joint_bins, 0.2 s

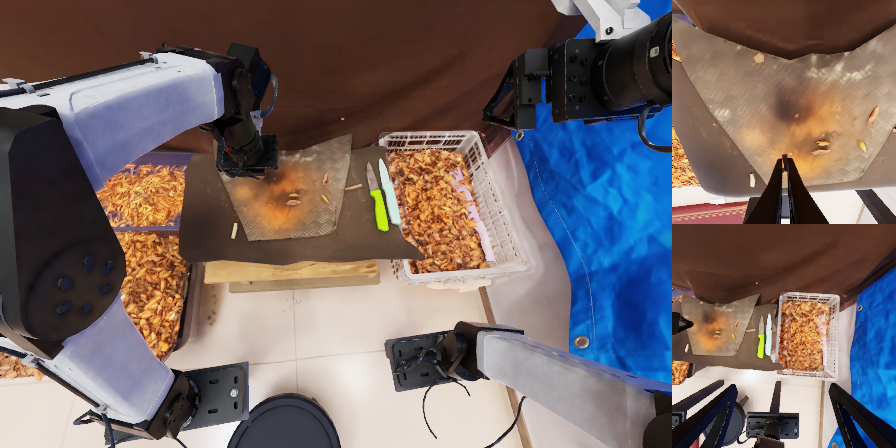R joints -12 76 99 -84 -7 -12, 274 -269 331, 49 2 -87, 3 -100 -1, 95. L joints -21 115 89 -56 0 -16, 386 86 78, 13 -5 -99, -8 -100 4, 7. Camera 60 8 549, 39 -12 -91, -14 -99 7

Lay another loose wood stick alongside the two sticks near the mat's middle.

128 128 128 128 128 128 255 122 135 137 125 129 180 3
